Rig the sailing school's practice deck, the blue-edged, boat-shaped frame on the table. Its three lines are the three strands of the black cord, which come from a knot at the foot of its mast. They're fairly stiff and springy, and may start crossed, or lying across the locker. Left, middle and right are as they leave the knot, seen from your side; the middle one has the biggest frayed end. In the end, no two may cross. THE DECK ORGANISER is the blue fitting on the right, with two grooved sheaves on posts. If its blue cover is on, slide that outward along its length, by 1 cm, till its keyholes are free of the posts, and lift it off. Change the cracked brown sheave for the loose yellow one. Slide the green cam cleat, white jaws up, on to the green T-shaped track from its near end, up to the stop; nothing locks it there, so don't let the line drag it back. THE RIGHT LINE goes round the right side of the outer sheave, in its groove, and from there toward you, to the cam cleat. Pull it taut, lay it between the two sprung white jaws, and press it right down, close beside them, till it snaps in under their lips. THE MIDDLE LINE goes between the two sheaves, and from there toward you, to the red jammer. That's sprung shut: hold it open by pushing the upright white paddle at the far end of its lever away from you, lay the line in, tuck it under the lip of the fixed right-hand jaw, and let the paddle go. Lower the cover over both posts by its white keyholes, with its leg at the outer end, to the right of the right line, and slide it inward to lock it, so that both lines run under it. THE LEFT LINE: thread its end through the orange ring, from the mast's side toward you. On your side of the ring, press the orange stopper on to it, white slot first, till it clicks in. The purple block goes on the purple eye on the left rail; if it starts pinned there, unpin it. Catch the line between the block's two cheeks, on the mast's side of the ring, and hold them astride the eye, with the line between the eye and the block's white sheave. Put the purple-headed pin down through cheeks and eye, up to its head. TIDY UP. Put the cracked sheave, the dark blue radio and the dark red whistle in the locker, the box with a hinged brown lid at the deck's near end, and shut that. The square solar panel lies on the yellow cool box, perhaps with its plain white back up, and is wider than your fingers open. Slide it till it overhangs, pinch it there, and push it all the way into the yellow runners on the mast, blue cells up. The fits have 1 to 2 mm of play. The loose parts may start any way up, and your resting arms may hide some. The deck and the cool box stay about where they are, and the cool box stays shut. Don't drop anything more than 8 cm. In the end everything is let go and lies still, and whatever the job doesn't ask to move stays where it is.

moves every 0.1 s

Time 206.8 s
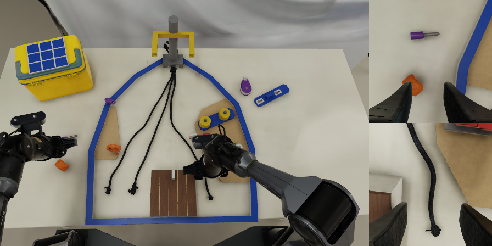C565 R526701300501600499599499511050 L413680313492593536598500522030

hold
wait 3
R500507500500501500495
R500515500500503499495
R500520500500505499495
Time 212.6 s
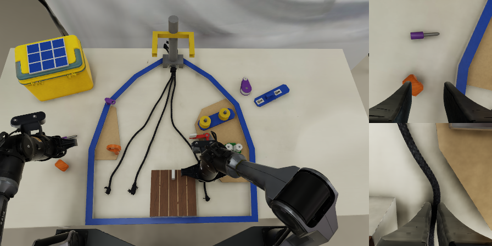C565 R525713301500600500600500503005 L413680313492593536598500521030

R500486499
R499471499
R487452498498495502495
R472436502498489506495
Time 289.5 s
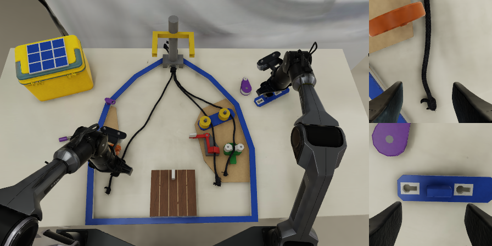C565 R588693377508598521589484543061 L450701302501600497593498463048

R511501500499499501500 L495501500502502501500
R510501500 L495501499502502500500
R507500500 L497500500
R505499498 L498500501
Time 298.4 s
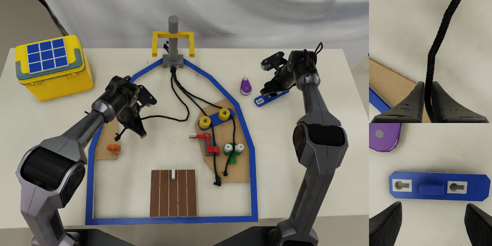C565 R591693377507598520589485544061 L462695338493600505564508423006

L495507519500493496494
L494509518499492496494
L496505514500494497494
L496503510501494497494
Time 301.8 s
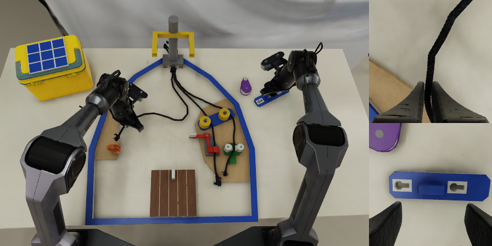C565 R591693377507598520589485544061 L458702342500600498576499435006

L503499499
hold
hold
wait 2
L499500496500500500506
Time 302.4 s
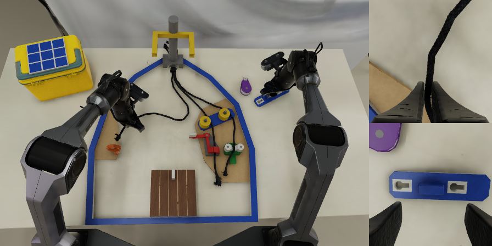C565 R591693377507598520589485544061 L459702342500600499576500434006

L499500492
L498501489
L497503487
L497504486
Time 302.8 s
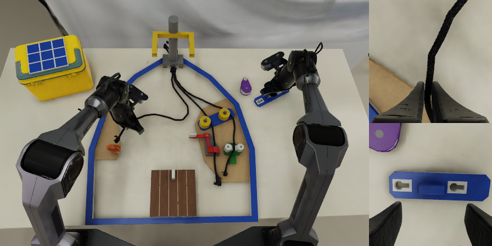C565 R591693377507598520589485544061 L459701339500600500576500434006

L497504486
L497504486
L497504486
L497504486
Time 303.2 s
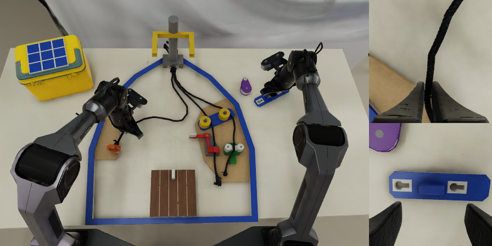C565 R591693377507598520589485544061 L458701336500600500576500434006

L497504485
L496504483
L496504482
L494503482
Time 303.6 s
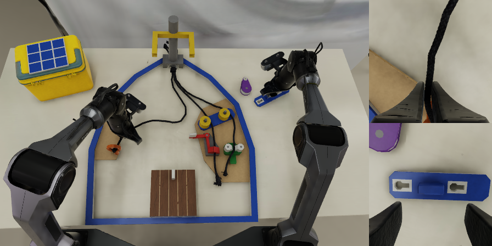C565 R591693377507598520589485544061 L458701332500600500576500435006

L492503484
L493503489
L492502492
L491502494
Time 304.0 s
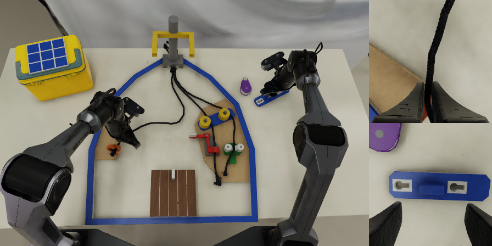C565 R591693377507598520589485544061 L456701328500600500576500435006

L489501495
L487501496
L487502495
L489502495
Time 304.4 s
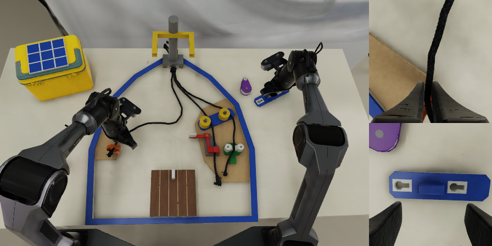C565 R591693377507598520589485544061 L454700327500600500576500435006

L492503496
L494503497
L495504497
L495504497
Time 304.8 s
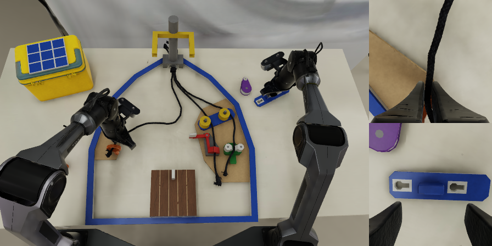C565 R591693377507598520589485544061 L453700327500600500576500435006

L495504497
L496503498
L497502499
hold
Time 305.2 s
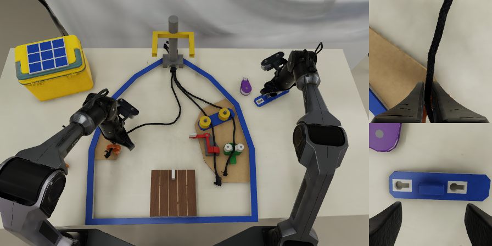C565 R591693377507598520589485544061 L452701326500600499575499434006

hold
hold
hold
L500500500500500500514
L500500500500500500514
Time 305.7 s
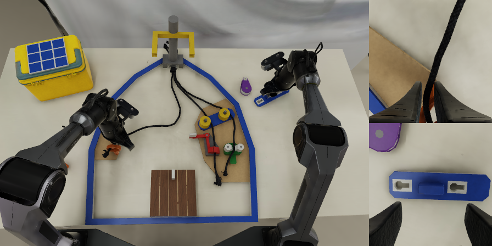C565 R591693377507598520589485544061 L452701326500600499575499434015

L500500500500500500508
hold
hold
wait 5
R500510502 L495486500501498500500
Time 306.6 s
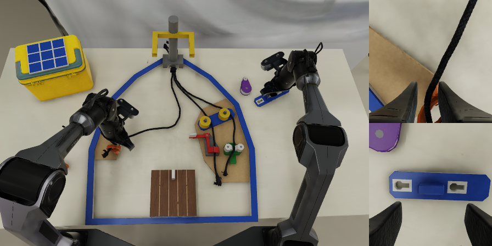C565 R591694377507598520589485544061 L452701326500600499575500434019

R500520504 L491472500502495499500
R500523506 L489466500502494499500
R500531509501499500500 L480468499504488499500
R500538510 L471473496505483498500
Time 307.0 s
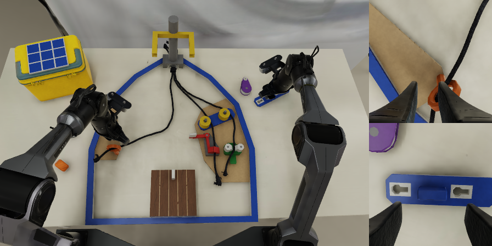C565 R591698378507598519588485544061 L449692328502600504579501439019

R500532509 L465478493506479498500
R499524507 L462483491506478498500
R499513505 L464487489506478498500
R499507505 L464488490507478498500
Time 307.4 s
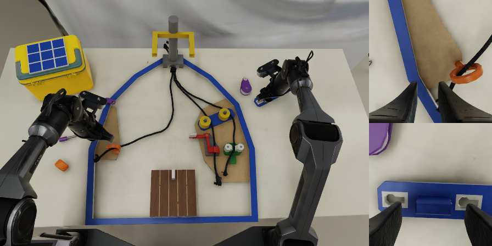C565 R591705379506598519588485544061 L436685325502599513593503463019

R498506504501499500492 L466489489508478498500
R498506504501499500492 L466490489509478498500
R498506504501499500485 L467491488509478498500
R498506503500499500485 L468492487509478498500
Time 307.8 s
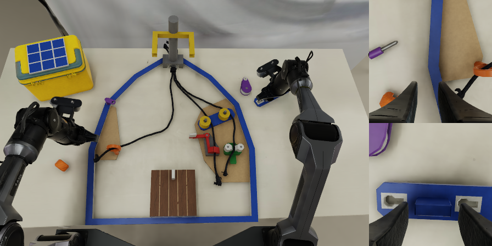C565 R591706379506598520588485545045 L426682321500597523599503487019

R498505502500499500485 L479495491506485499500
R498502502500499500485 L481496491505487499500
R498499503501499500485 L482497490505488499500
R499499502501499500485 L481496489505487499500
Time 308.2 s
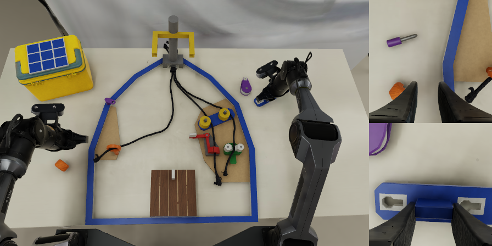C565 R591707379506598519588485545034 L419681318497596529600502503019

R499499502501500500492 L488497493504491500500
R499499502501500500492 L490498494503492500500
R500499501500500500492 L491498494503493500500
L490499493503493500500
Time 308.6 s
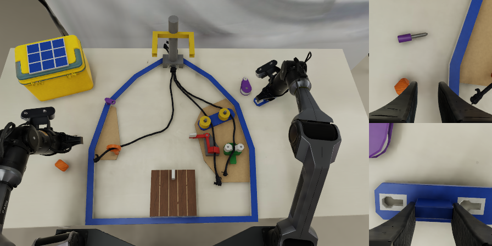C565 R591707380506598520588485546034 L416680316495594533599501513019

L490499494503494500500
L491499494502494500500
L491498495502494500500
L493498495502494500500
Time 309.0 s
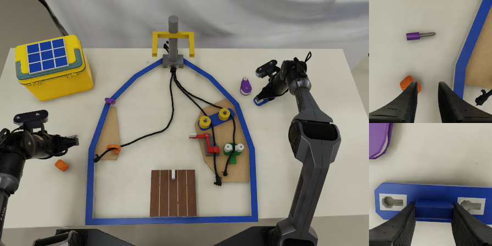C565 R591707380506598520588485546034 L413680314493593535598500519019

L495499496502496500500
L497500498
L498500499
hold
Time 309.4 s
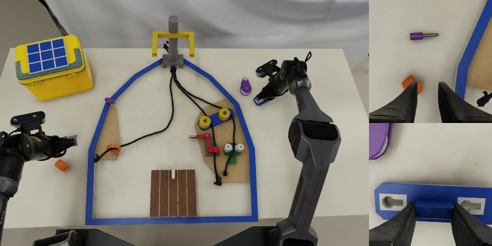C565 R591707380506598520588485546034 L413680314492593536598500521019

hold
hold
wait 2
R490484497
R480468494500500502490
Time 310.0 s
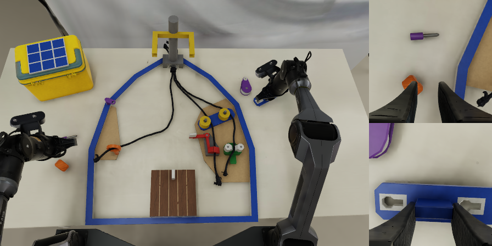C565 R590706379506598519588486546034 L413680314492593536598500522019

R468464490
R461466488501500503490
R460474487501501503490
R460482483499501504490
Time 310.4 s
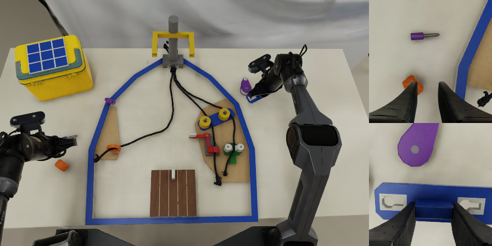C565 R580696377504598520588487546034 L412680313492593536598500522019

R461485480499501504490
R464486479499501503490
R463486478499501503490
R463486476499501503490
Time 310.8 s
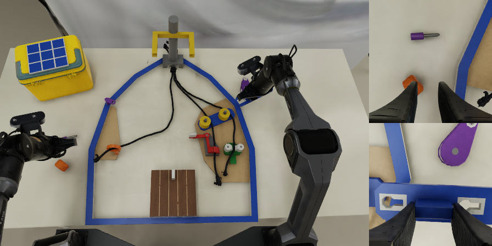C565 R567692369500598518588491546034 L412680313492593536598500522019

R464487475499501503490
R465488473499501503490
R465488471499501504490
R467490472498501504490
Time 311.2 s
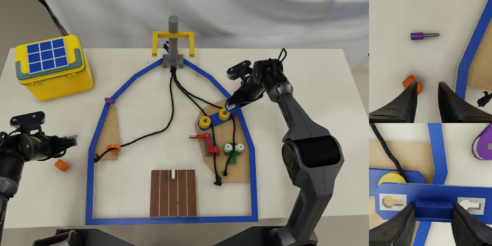C565 R556688361497599516589495546034 L412680313492593536598500522019

R468491470498501503490
R471493470499501503490
R474495471498502503490
R480496478
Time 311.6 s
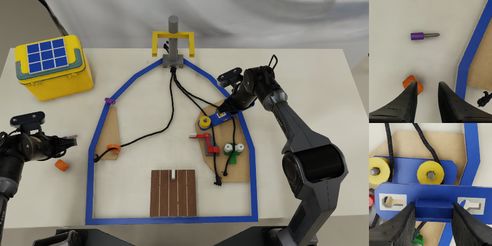C565 R547686351495599514589499545034 L412680313492593536598500522019

R485501484
R489506487
R491509490
R493508494
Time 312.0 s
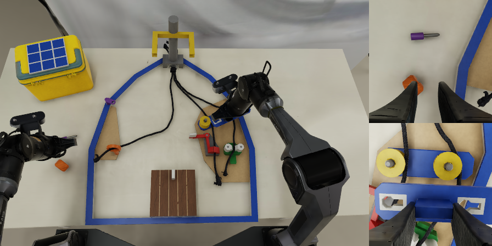C565 R544688347494599512589500545034 L412680313492593536598500522019

R494506496502500501490
R495505496
R495504496
R494504496
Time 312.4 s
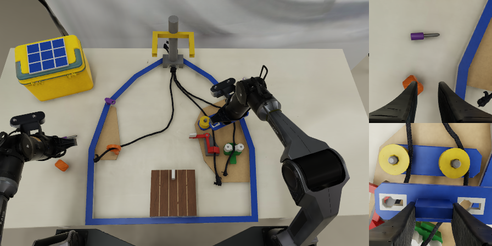C565 R543690345494599512589500545034 L412680313492593536598500522019

R494503497
R496501498
R498500500
R498499501
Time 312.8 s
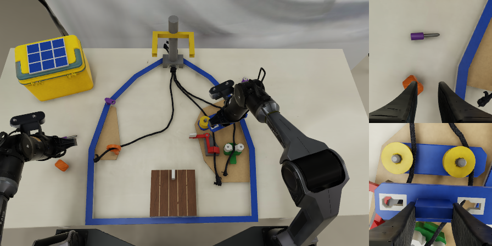C565 R542691344494599512589500545034 L412680313492593536598500522019

R498499501
R499499501
R498498501
R499499500
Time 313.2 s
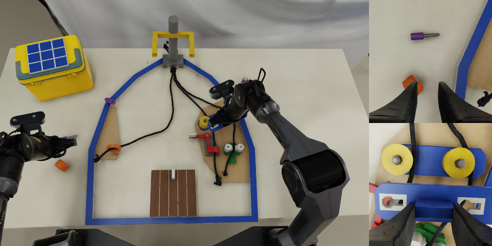C565 R542691344494599513589500545034 L412680313492593536598500522019

R499499500
hold
hold
hold
R494502513498501500490
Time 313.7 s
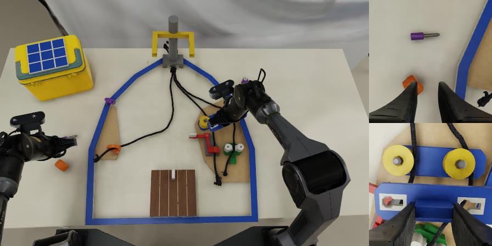C565 R542691344493599514589500545034 L412680313492593536598500522019

R490504523497501500490
R490505522497501500490
R492511516495501500490
R494514512495501499490
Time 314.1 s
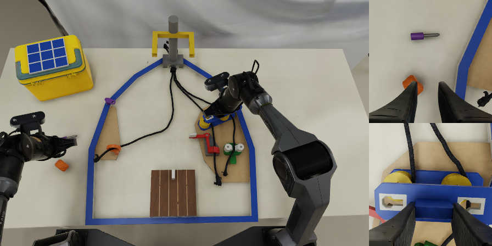C565 R538692353493599514590500544034 L412680313492593536598500522019

R496513508495500499490
R498509503496500499490
R500505500
R500506499
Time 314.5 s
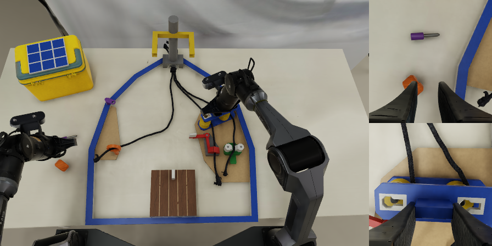C565 R537694354493599513590501543034 L412680313492593536598500522019

R500509498
R500512498
R501514497
R501513497
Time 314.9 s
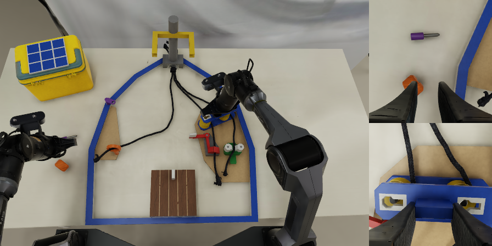C565 R537695354494599511590501544034 L412680313492593536598500522019

R501513498
R500513499
R500514500
R500516499
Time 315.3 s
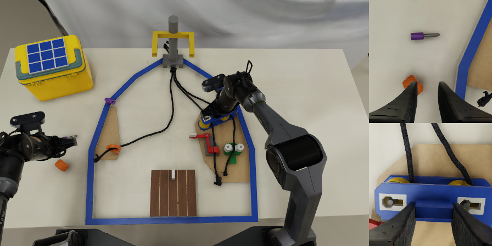C565 R537697354494599511590501544034 L412680313492593536598500522019

R500514500
R500513500
R500510500
R500507500
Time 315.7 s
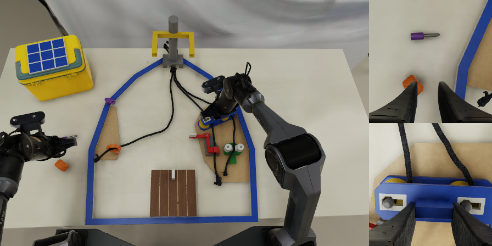C565 R537700354494599511590501543034 L412680313492593536598500522019

R500506499
R500506499
R500505499
R500504499
R500503499
R500503499
R500503499
R500503499
R500503499
R501503499
R501503499
R501502499
R501502499
R501502499
R501502499
R501502499
R501502499
R501502499
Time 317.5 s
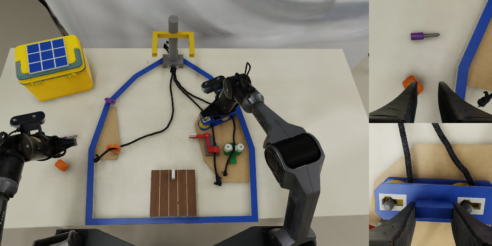C565 R537700354493599511590501543034 L412680313492593536598500522019

R501502499500500500514
R500502499500500500505
hold
R500496501
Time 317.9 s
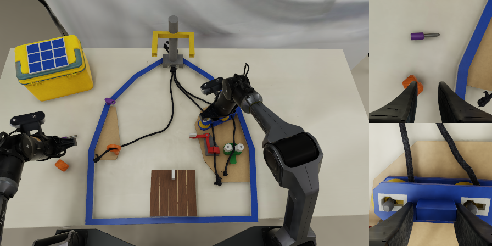C565 R537702353494599509590502543038 L412680313492593536598500522019

R501496501
R501496501
R501496501
R498496500
R495496498
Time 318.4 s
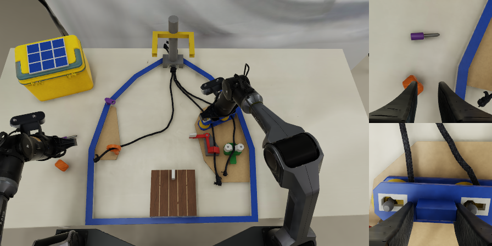C565 R537702353494599510590502543038 L412680313492593536598500522019

R492496497
R490496496
R491496497
R489496496
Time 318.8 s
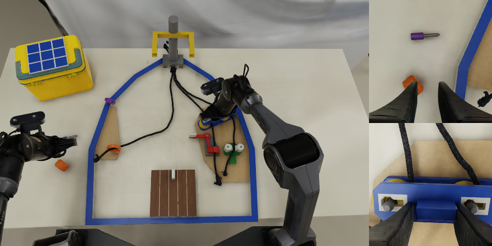C565 R537702353494599510591501542038 L412680313492593536598500522019

R487496495
R487495495
R487496496
R491496498
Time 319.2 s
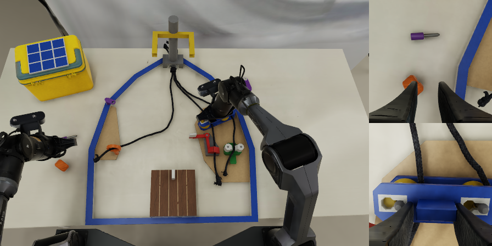C565 R534702352494599510590501543038 L412680313492593536598500522019

R495496499
R497496500
R497496500
R497496500
R497496500
R497496500
R497496500
R498496500
R498496500
R499497500
R499497501
R499497500
R499497500
R499498501
hold
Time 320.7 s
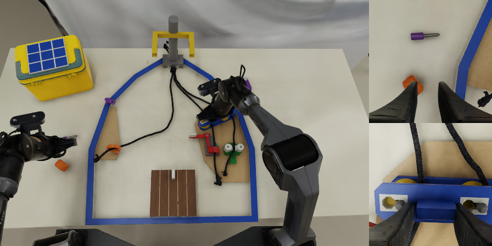C565 R534701352494599510590501543038 L412680313492593536598500522019

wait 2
R507487500501502500500 L498503499497505502509
R515474498501504500500 L497507498494509503509
R518468497502505501500 L496508498493511504505
R529472495502507500500 L496510498491513503510
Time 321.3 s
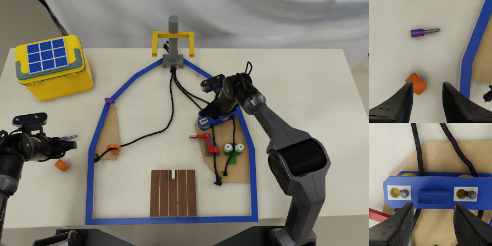C565 R536693351492599513591502541038 L412681313492594533599503514030

R539479494503509500500 L495509499491513503510
R545485490502511499500 L495509499491514503505
R547488487502511499500 L496509499492514503510
R547489486503512499500 L496510499491514502510
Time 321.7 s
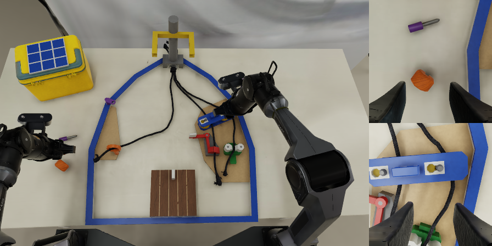C565 R547685347493598516595502531038 L410684312494596526600507499044

R546490486504511499500 L496510499491514502505
R545492485505512499500 L496509498491514502510
R545493483505512499500 L496509498492515502510
R544494482505512499500 L495509497492514501505
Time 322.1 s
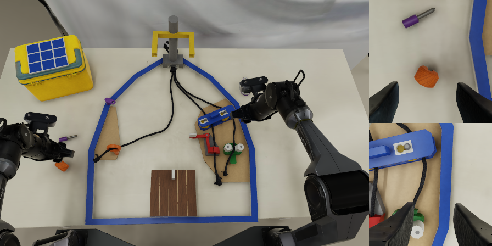C565 R560681342494598521598502519038 L409687311495598519598508484056

R543496479505512498500 L495510497491514501509
R542497476505512498500 L496510497491515500509
R541498475505512498500 L496510497491515500505
R540500473505513498500 L496511497492515500500
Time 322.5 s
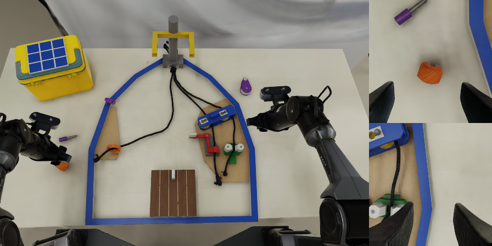C565 R571678333496596527600502506038 L408689310497599512595507468064

R538502472505513498500 L496511497492514499500
R535503472505512497500 L497511497492513499500
R527503481503509497500 L498508498494510499500
R523504483503507497500 L498509498495508499500
